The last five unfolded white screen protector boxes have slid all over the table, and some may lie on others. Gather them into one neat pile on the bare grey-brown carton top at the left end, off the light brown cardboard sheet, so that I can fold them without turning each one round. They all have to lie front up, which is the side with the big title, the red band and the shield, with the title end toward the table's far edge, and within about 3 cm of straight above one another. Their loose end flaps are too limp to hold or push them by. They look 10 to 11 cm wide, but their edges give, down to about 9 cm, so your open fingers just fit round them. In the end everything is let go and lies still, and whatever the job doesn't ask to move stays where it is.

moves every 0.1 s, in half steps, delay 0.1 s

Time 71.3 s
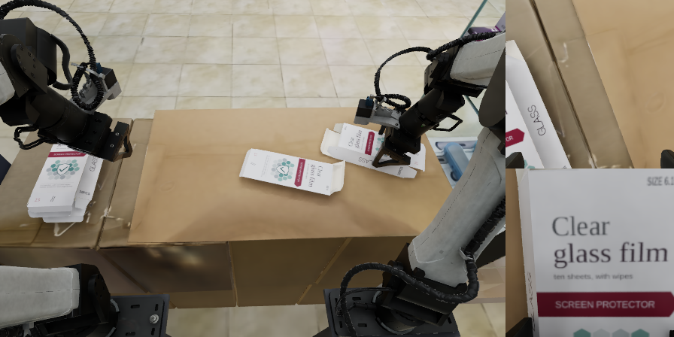C555 R575636360468594510536502593083 L433611341509594533595502468093

L571506491497534498500
L578502495498538496500
L580498499498538496500
L571498503499534497500
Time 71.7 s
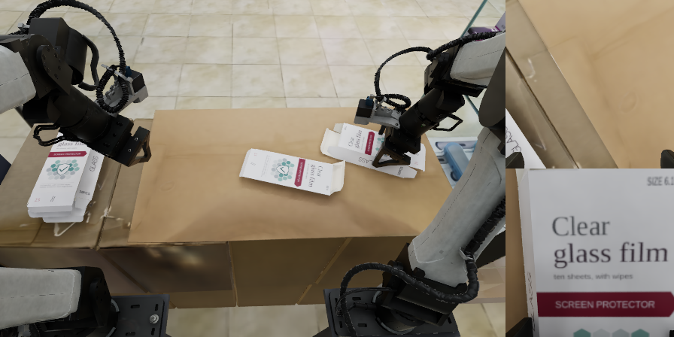C555 R575636360468594510536503593083 L444611341514594531588503452093

L577500504498538496500
L581506505495540497500
L572510504495536497500
L577510504495538497500
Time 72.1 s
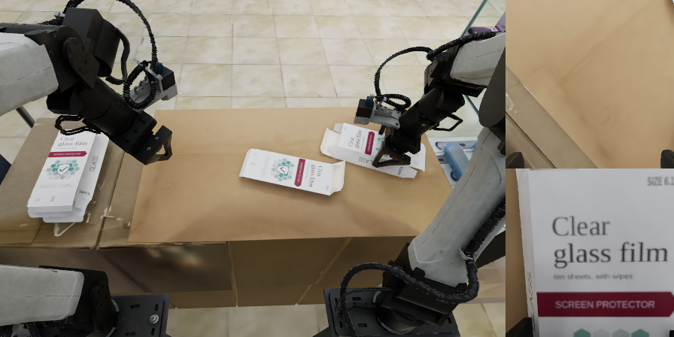C555 R575636360468594510536503593083 L456609342520594529577503436093

L580510504495540497500
L572508504495534497500
L579512501495538497500
L582514500495540497500
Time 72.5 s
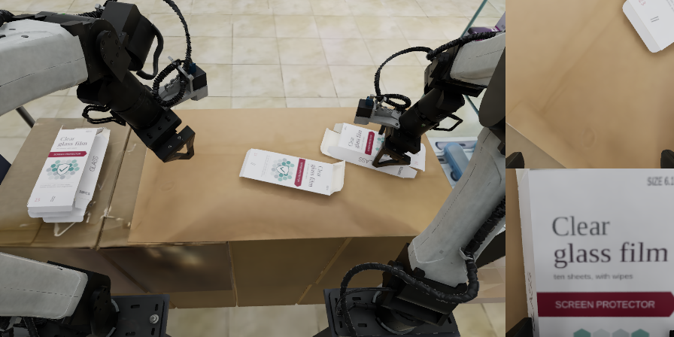C555 R575636360468594510536503593083 L466608343525594525565503424093

L572514501495536497500
L577516500495538497500
L582518500497540498500
L574518501497536498500
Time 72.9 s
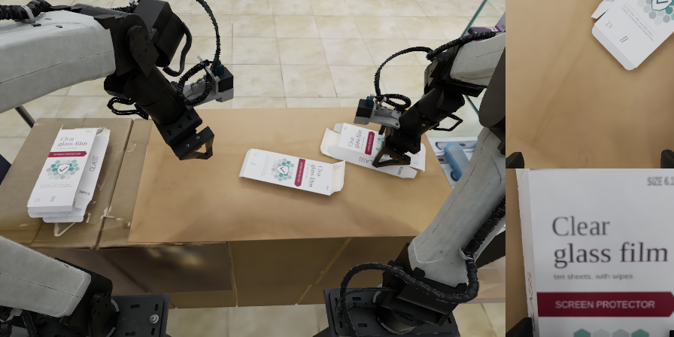C555 R575636360468594510536503593083 L477608345529593521551504414093

L578524498494540499500
L581524502494542499500
L572524501495536497500
L578530495494540499500
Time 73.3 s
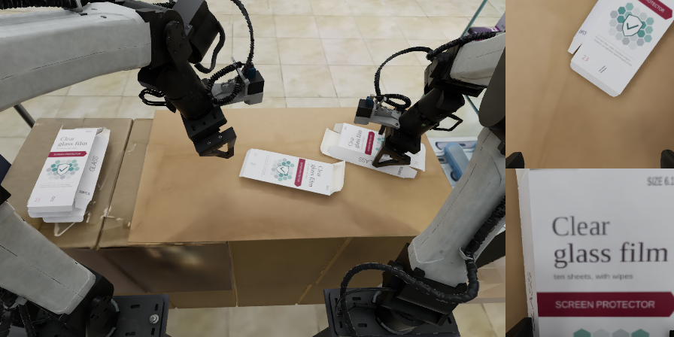C555 R575636360468594510536503593083 L489609346532593516534504406093

L580532495494544499500
L572530497496538500500
L575538492494540499500
L578542491494544499500
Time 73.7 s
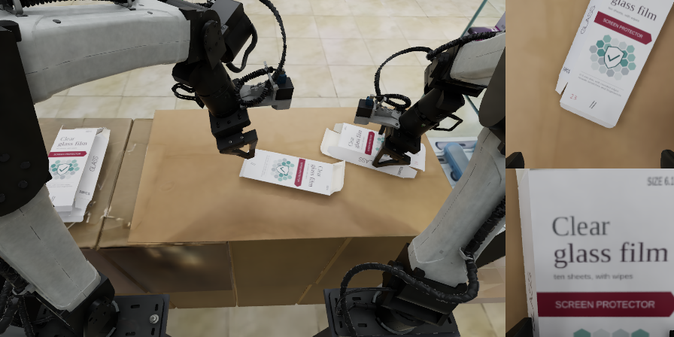C555 R575636360468594510536503593083 L500611347534593510516505401093

L569540495494538499500
L570548489493540500500
L569554486493542500500
L561550488493538500500
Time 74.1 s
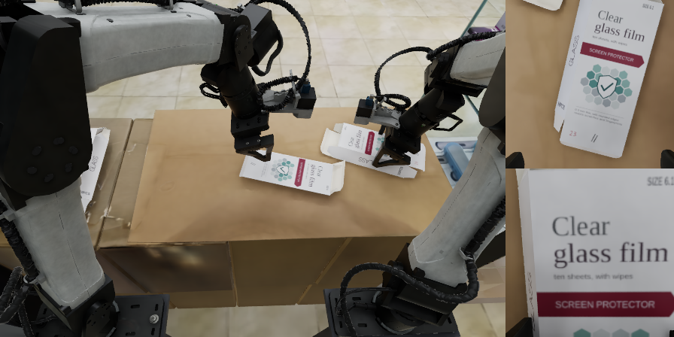C555 R575636360468594510536503593083 L510614349536593505498506400093

L557558483491534499500
L546558481490528501500
L545558483490524501500
L535550481490518501500
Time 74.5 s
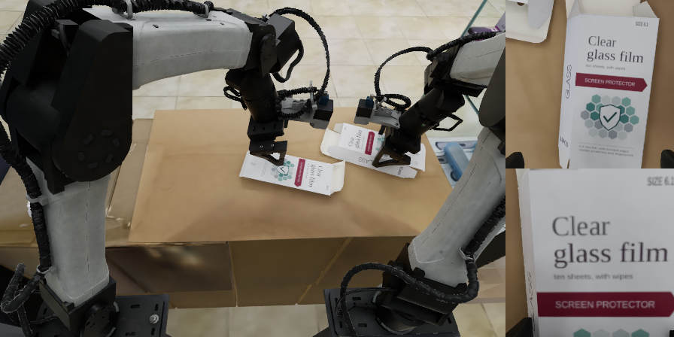C555 R575636360468594510536503593083 L518619349536593500484506401093

L526550481491514499500
L522548483491510499500
L521550485491508499500
L522554483493508500500
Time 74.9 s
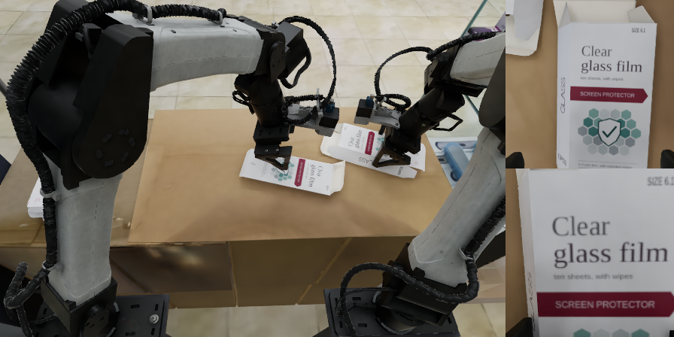C555 R575636360468594510536503593083 L521622348535594497480505402093

L521552485494508499500
L521550485494508499500
L517556484494506499500
L513562482491506499500
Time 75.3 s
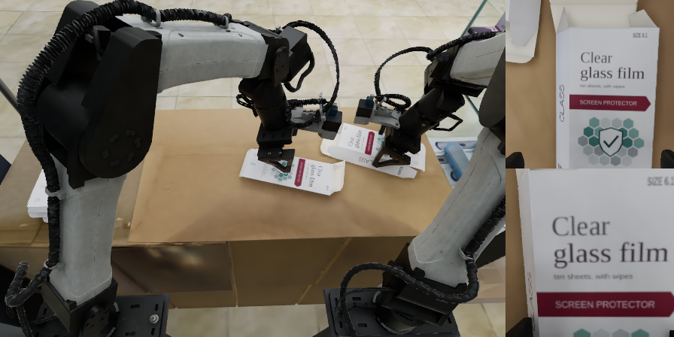C555 R575636360468594510536503593083 L523623348536593497478506403093

L510560480490506501500
L508556479490506501500
L506552478489504503500
L506550478489504503500
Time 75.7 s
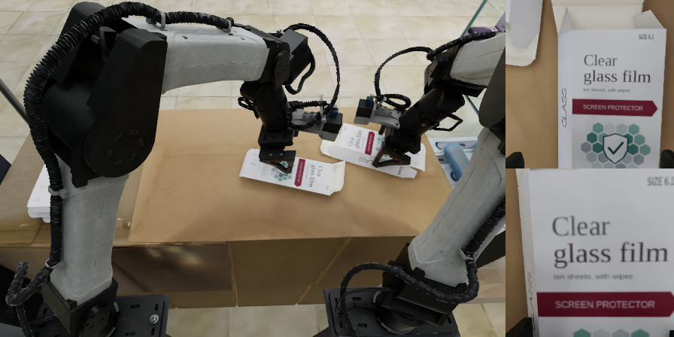C555 R575636360468594510536503593083 L523625349536593498478506403093

L506550475489506503500
L505550477489504503500
L504544479490504501500
L503526488495502501500
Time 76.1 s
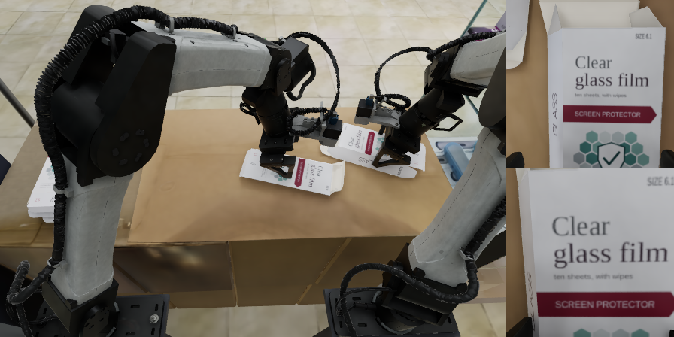C555 R575636360468594510536503593083 L524629347535593495477503403093

L504506498
L503496502
L502496501
hold
